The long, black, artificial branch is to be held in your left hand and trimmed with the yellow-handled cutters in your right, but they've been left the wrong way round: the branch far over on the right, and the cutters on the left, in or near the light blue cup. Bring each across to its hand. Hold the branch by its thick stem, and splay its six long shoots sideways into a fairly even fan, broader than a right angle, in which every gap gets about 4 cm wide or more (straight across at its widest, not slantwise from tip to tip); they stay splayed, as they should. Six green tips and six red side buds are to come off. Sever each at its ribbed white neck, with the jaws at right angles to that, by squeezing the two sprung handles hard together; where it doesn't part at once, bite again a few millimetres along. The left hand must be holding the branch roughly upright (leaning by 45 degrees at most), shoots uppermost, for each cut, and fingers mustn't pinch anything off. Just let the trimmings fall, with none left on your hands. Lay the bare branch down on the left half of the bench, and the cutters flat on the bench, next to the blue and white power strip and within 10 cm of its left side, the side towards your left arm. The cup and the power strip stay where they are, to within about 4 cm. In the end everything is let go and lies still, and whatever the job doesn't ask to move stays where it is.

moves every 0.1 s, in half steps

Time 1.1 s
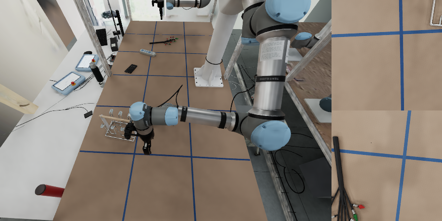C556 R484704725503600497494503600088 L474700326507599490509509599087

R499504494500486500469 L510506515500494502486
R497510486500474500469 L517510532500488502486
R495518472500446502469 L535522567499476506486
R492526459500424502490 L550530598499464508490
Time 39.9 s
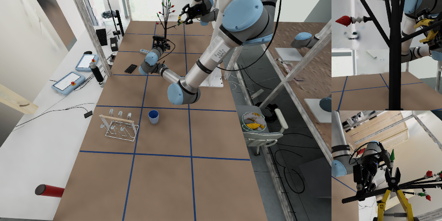C556 R526633556422512438467409524051 L496662529530517594595500469015

hold
hold
hold
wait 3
R495496494500500496500
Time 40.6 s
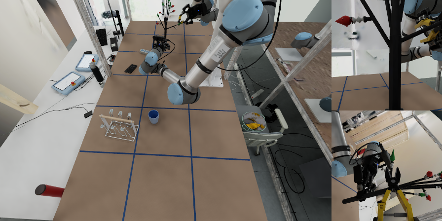C556 R526633555422512438466409524051 L496662529530517594595500469015

R493494491497500494500
R488494477497500490500
R485492465497500490500
R484492461497500492500
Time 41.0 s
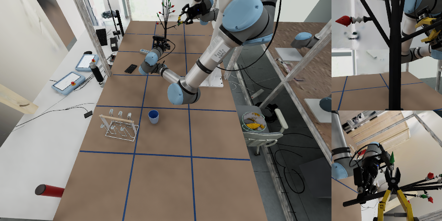C556 R525632553423514438464410525051 L496662529530517594595500469015

R484492461
R489496473498500496460
R495500486500500498460
R497500494500500500460
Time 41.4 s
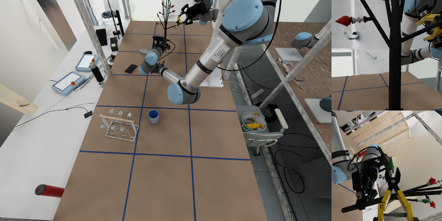C556 R524631549423515438462411525045 L496662529530517594595500469015

hold
R498502500500500500461
R498502500500500500470
R498502500500500500470
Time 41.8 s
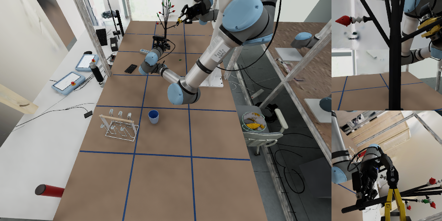C556 R524631549423515437462411525030 L496662529530517594595500469015

R498502500500500500470
hold
R500502502500500500514
R500500502500500500514
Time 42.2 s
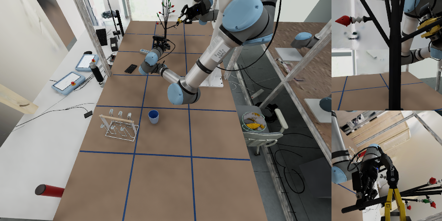C556 R523632549423515437462411525030 L496662529530517594595500469015

R500500502500500500520
R500500500500500500520
R503500510500500500518
R506502520500500500505
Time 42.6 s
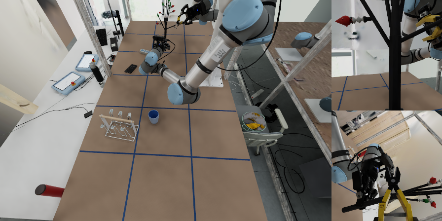C556 R523632550423515438462411525050 L496662529530517594595500469015

R504502542500496500500
R504500562498492502500
R479490572493480507500
R454480581489468513500
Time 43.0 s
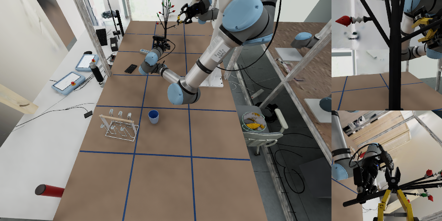C556 R523632556425513435462411525051 L496662529530517594595500469015

R427466573484456518500
R408460565482448520500
R394454550482444522500
R387450539482442522500
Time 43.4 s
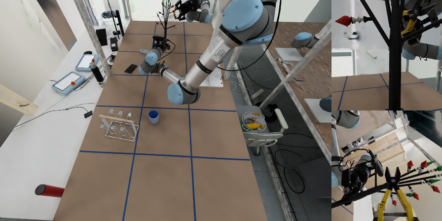C556 R513627563439502420465410525050 L496662529530517594595500469015

R398454524486448519500
R411460513488456517500
R438472508493470511500
R462482504497482506500
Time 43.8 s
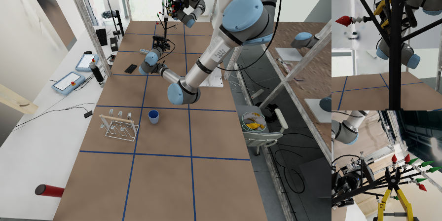C556 R502623565456493411466409524050 L496662529530517594595500469015

R480488502498490504500
R490494501
R496496498
hold
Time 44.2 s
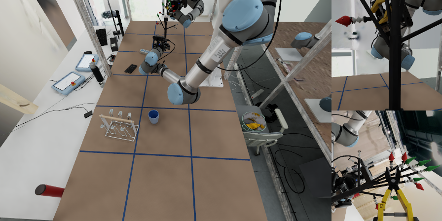C556 R500622565458492409467409523050 L496662529530517594595500469015

hold
hold
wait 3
R500498496
R501496490
